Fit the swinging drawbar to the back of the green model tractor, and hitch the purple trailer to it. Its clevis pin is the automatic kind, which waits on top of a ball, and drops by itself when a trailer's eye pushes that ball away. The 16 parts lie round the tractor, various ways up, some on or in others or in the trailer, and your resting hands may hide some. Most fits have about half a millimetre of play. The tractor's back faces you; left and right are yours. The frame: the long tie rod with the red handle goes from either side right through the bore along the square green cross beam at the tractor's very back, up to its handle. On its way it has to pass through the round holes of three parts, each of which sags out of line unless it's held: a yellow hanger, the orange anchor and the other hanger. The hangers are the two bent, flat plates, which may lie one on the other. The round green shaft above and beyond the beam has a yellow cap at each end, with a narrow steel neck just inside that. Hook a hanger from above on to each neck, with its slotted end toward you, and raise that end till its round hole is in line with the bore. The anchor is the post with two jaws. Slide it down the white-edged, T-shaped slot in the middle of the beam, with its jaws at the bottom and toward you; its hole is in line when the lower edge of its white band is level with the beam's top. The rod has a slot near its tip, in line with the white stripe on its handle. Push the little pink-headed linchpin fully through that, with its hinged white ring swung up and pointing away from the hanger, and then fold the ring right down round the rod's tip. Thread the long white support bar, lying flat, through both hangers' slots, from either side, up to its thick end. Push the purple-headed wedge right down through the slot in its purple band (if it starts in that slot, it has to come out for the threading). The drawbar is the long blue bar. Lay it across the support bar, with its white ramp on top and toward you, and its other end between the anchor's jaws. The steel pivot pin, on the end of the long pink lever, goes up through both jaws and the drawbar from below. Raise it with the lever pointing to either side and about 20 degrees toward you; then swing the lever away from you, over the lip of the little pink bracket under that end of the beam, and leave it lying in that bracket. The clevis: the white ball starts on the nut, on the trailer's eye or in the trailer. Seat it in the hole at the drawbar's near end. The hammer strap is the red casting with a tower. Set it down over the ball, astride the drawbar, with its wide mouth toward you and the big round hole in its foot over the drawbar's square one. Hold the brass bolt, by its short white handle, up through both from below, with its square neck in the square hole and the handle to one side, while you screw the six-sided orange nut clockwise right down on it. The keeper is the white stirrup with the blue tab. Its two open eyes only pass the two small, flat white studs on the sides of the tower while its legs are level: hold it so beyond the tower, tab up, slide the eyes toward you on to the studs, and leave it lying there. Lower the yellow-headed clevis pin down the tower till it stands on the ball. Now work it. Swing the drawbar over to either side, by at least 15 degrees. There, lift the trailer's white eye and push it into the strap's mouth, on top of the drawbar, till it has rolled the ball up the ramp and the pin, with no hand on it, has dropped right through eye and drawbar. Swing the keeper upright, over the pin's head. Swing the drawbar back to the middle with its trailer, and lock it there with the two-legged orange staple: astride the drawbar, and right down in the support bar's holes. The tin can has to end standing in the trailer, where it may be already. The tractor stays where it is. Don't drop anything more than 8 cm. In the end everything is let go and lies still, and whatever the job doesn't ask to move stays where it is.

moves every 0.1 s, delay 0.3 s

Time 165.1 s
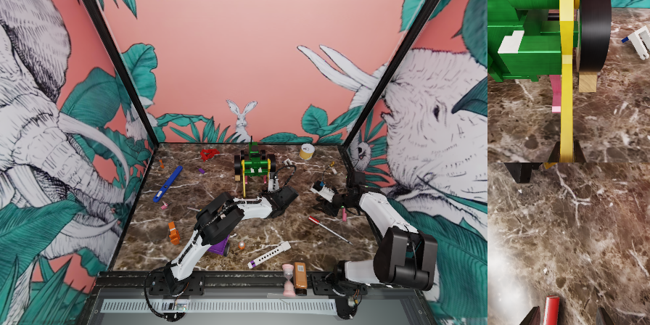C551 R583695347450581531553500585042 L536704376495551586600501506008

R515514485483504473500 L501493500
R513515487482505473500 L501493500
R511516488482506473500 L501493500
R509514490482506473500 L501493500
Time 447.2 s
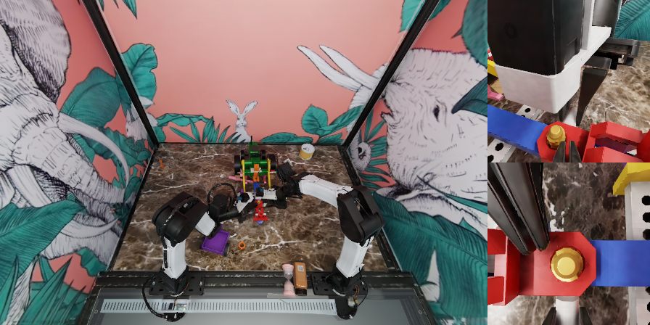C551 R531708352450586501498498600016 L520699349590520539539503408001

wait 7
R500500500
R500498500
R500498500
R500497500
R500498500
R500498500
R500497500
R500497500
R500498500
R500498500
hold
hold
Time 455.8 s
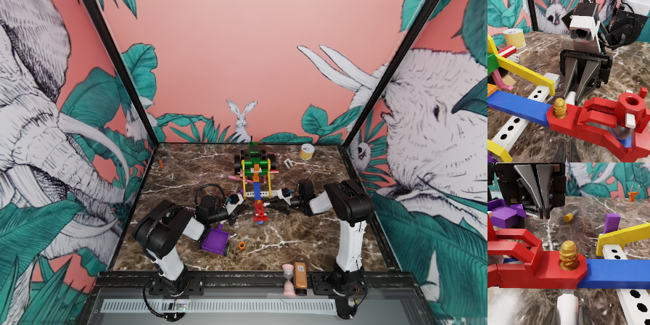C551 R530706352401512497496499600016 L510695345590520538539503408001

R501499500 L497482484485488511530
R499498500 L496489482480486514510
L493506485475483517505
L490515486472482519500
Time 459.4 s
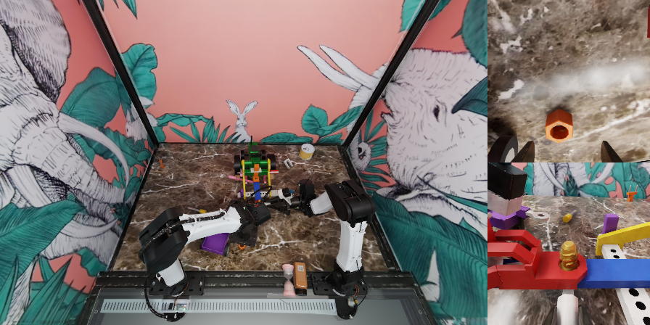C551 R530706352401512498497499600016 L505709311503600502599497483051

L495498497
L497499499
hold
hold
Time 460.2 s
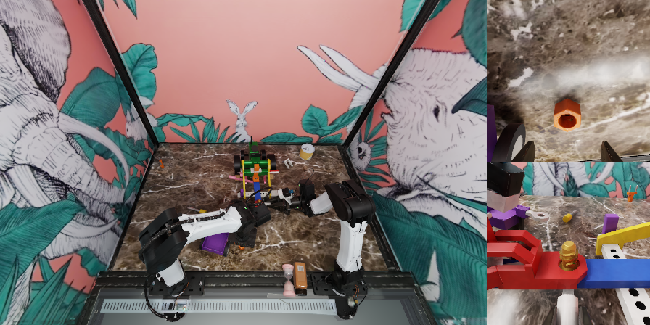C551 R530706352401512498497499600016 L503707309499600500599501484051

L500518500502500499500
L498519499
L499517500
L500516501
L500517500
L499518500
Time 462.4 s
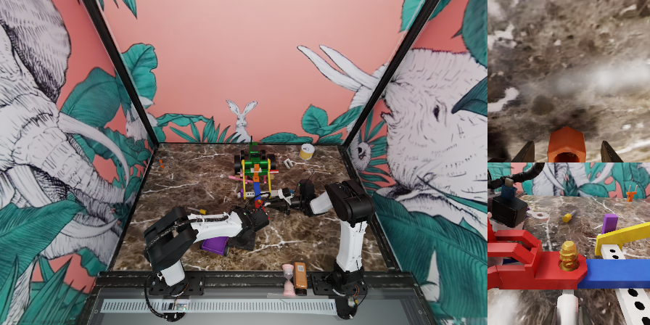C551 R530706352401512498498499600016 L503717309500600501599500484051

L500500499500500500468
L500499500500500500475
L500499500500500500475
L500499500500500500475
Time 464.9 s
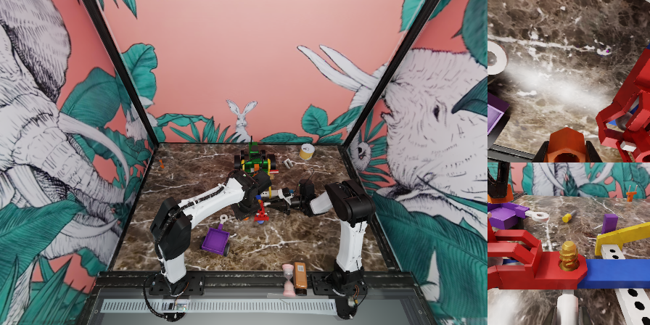C551 R530706352401512498498499600016 L506690331501600503589497545026

L509495523498471501490
L510497522498471501490
L511498522498471502490
L512500520498472502490
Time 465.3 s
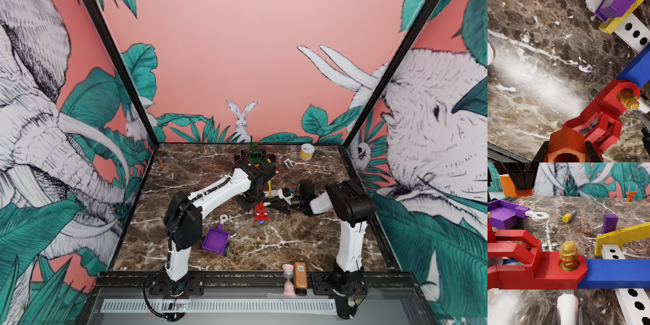C551 R530706352401512498498499600016 L511688340501600503575497566026

L512502517498474502490
L507503512498478502490
L504506507498483502490
L501508504498488502490
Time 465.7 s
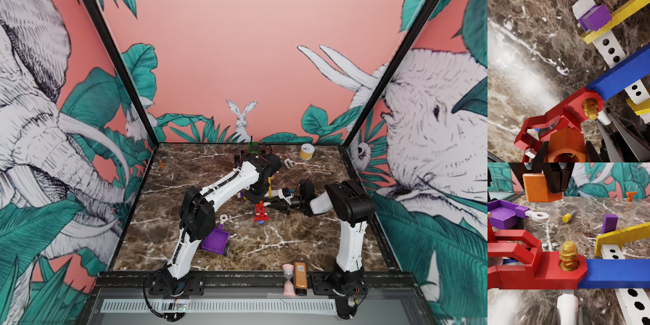C551 R530706352401512498498499600016 L518687347502600503555496583026

L501510503498491502490
L502510503498493502490
L503509504499495501490
L503508504499495501490
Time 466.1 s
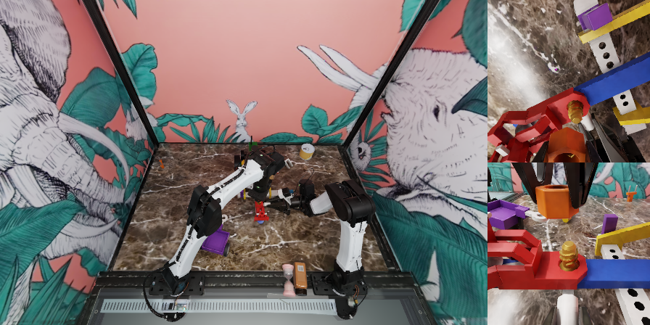C551 R530706352401512498498499600016 L521689350501600503541497591026

L504507504500496501490
L504506505500496500490
L502504504
L502502503
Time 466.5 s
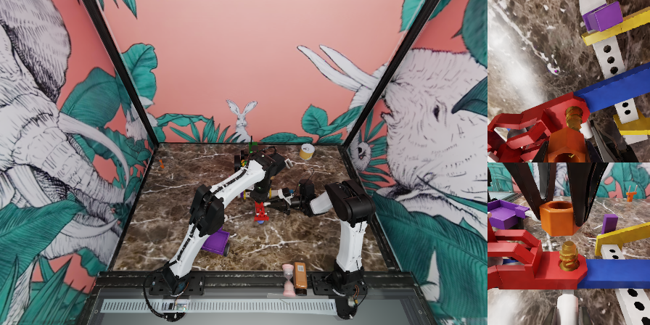C551 R530706352401512498498499600016 L522692350499600501536499593026

L502501503
L502501503
L502501503
L501501503
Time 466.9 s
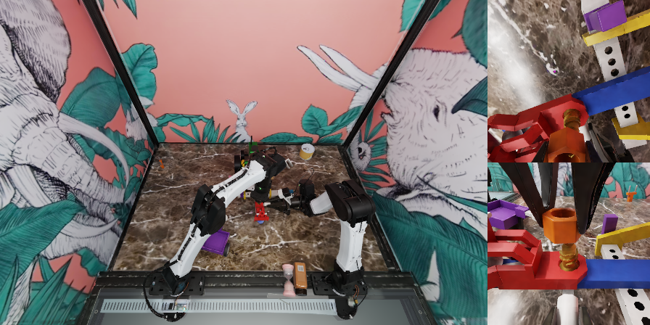C551 R530706352401512498498499600016 L522693351499600501534499594026

L500502502
hold
hold
hold
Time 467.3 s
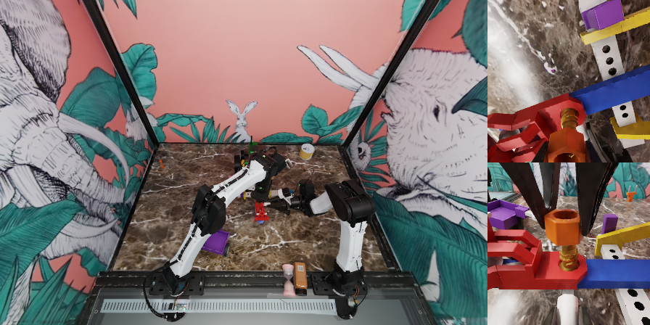C551 R530706352401512498498499600016 L522693351499600501533499594026

hold
L500503500500501501490
L499505501499501502490
L499508501
L498508501
L498508500
L498508499
L498507499
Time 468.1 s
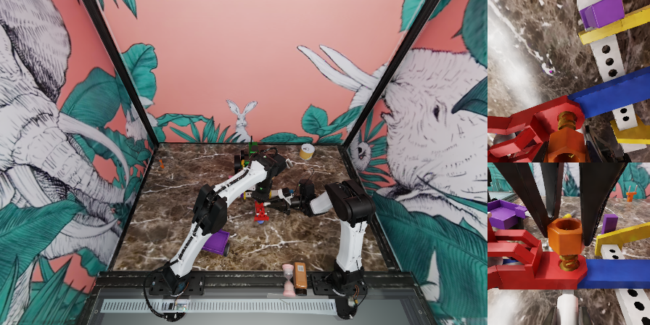C551 R530706352401512498498499600016 L523695352499600501533500594026

L499504499
L498504499
L499504499
L499504499
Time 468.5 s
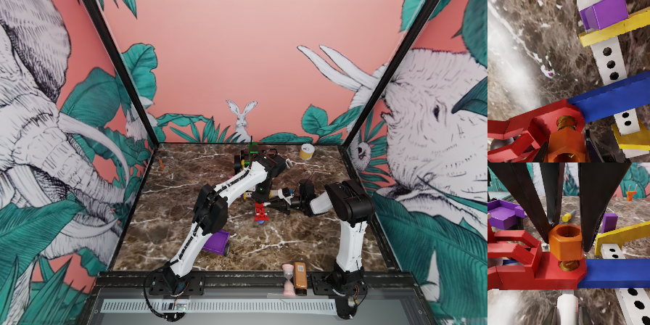C551 R530706352401513498498499600016 L523696352498600501533500594026

L499503499
L498503499
L499503499
L499503499
L499503499
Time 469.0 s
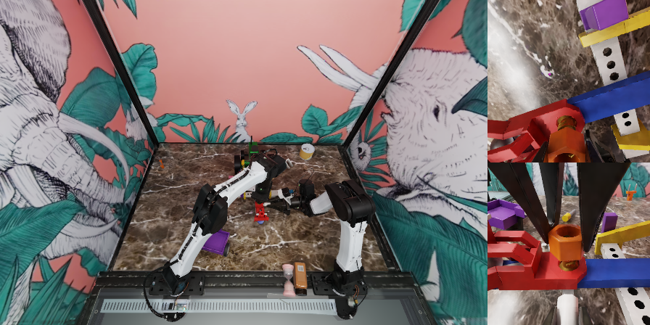C551 R530706352401513498498500600016 L523696352498600501533499594026

L499503499
L499503499
L499503499
L499503498
L499503499
L498502499
L497502499
L497502498
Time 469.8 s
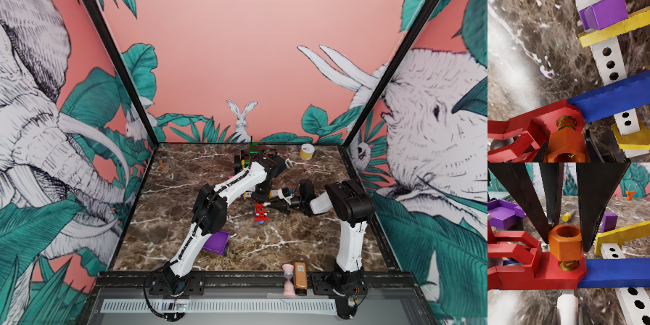C551 R530706352401513498498500600016 L523696352498600501534499594026

L497502498
L498502498
L497502498
L497502498
L498502498
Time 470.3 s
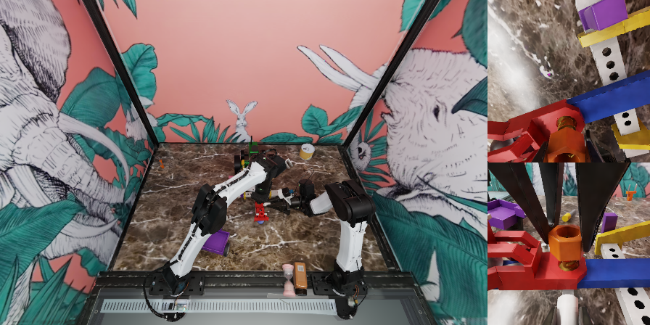C551 R530706352401513498498499600016 L523696352499600502534499594026

L497502498
L497502498
L497502498
L498502498
L498502498
L497502498
L497502498
L497501498
L498499498
L498499498
L498499498
L498499498
L498499498
L498499498
L498499498
L498499498
L498500498
L498500499
R501502499 L498501499
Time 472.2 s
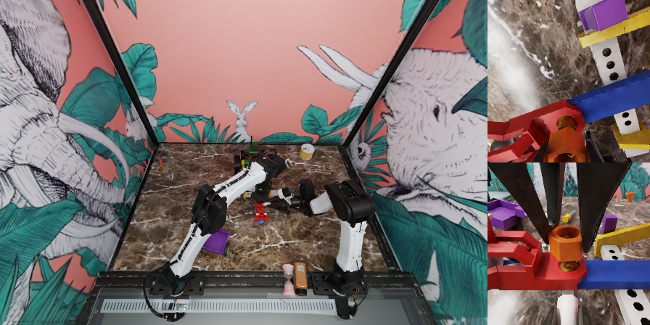C551 R530705352401512498498498600016 L522696352499600502534499594026

R501502499 L498501499
R501502499 L498501499
R500502499 L498501499
R500502499 L498501499
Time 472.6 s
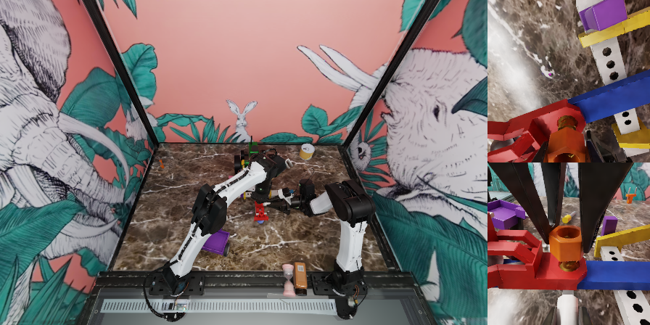C551 R530705352401512498497498600016 L522696352498600502534499594026

R500502499 L497501499
R500502499 L497501499
R500502499 L497501499
R501502500 L498501500
R501502500 L498503500
L498504500
L498504500
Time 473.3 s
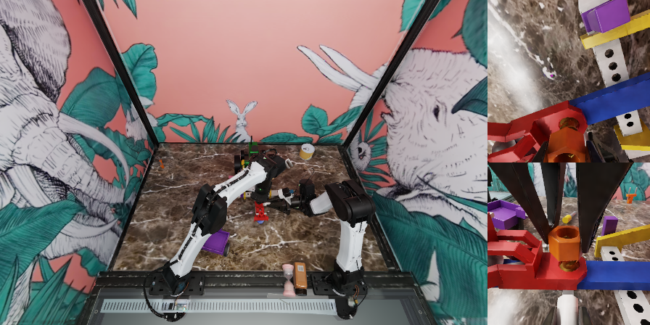C551 R530705352401512498497498600016 L522696352498600501534500594026

L498502500
L498502499
L498501499
L498501500
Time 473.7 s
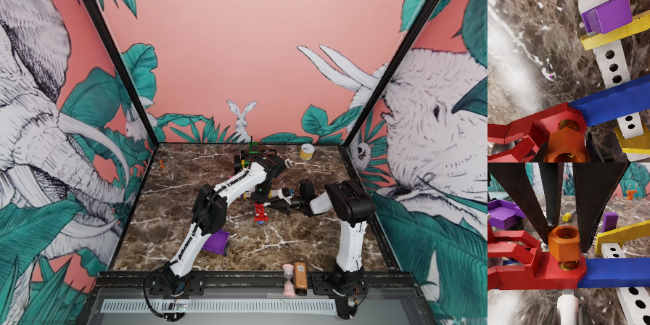C551 R530706352401513498498500600016 L522697352498600501535500594026

L499501499
hold
hold
hold
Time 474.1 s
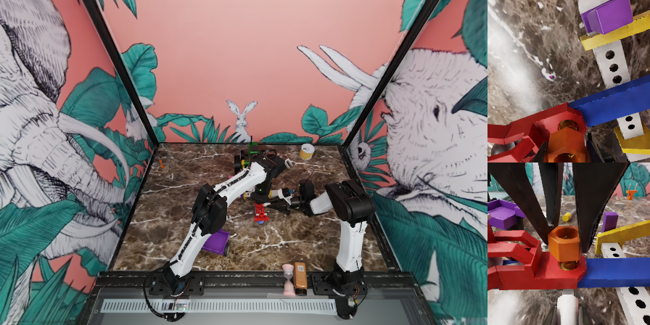C551 R530706352401513498498500600016 L522697352498600501535500594026

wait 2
R499497500 L499503499
R499496500 L499505500
R500496500 L500505500500519501490
R500496500 L500505500499539501490
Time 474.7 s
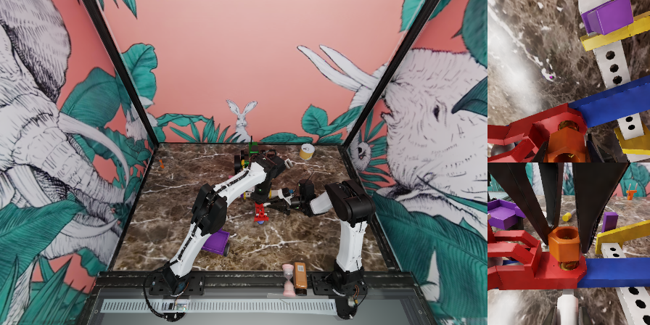C551 R530706352401513498498500600016 L522697352498600501534500594026

R500496500 L500504499499556502490
R500497500 L501502499499565502490
L501500499499569502490
L501500499499572502490
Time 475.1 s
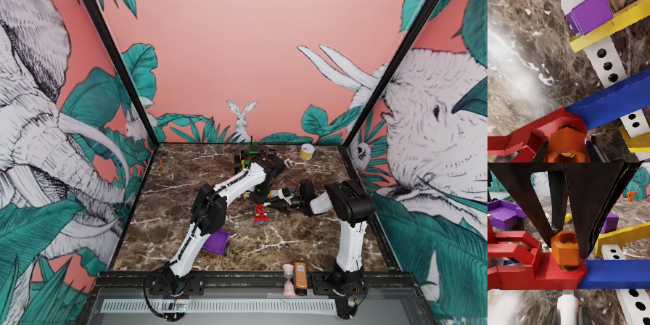C551 R530706352401512497497499600016 L522698352498600501552500586026

L501500499499573502490
L501500499499573502490
L500500499499573502490
L500500499499573502490
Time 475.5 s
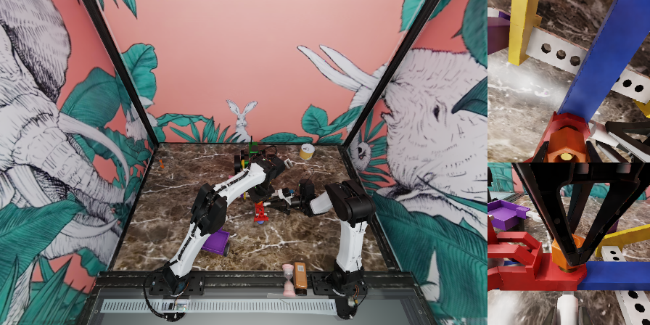C551 R530705352401512497497498600016 L521699352498600501593502537026

L500499499499574502490
L500499499499574502490
L500499499499554502490
L500499499500534501490
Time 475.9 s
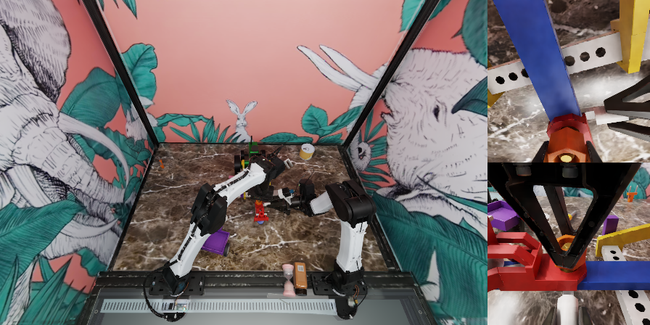C551 R530705352401512497497499600016 L521699352498600502595502469026

L500499499500518501490
L500499499500510501490
L500499499500506500490
L500499499500504500490
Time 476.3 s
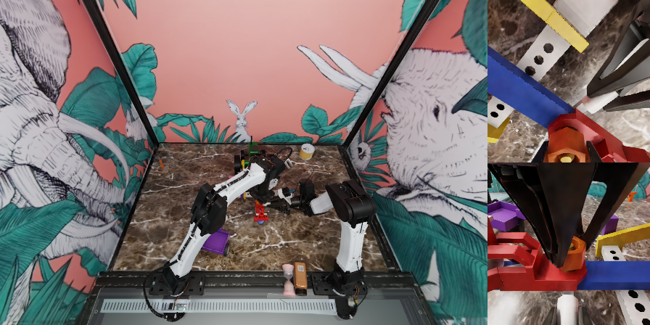C551 R530705352401513498497500600016 L521699352498600502570502428026

hold
hold
hold
hold
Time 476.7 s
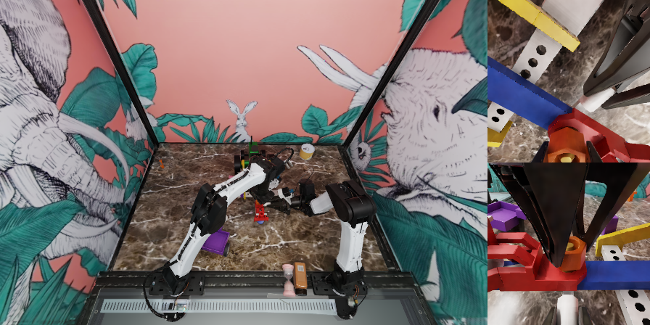C551 R530705352401513498498500600016 L521699352498600502565502424026

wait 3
L500499499500499500514
L500499499500499500512
L500499499500499500510
R500503500 L505495501
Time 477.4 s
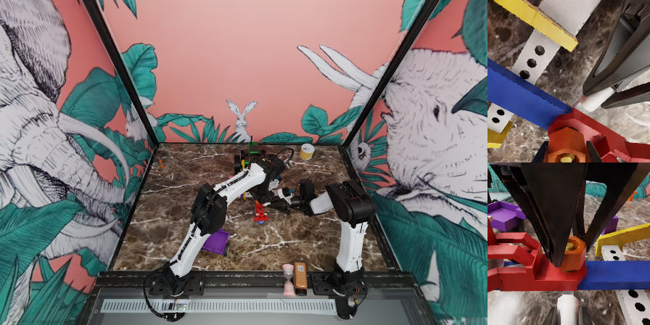C551 R530705352401513498498500600016 L521699352498600502564502423027

R500504500 L505495502
R500504500 L505495502
R500504501 L505495502502479497500
R500504501 L505495502502459497500
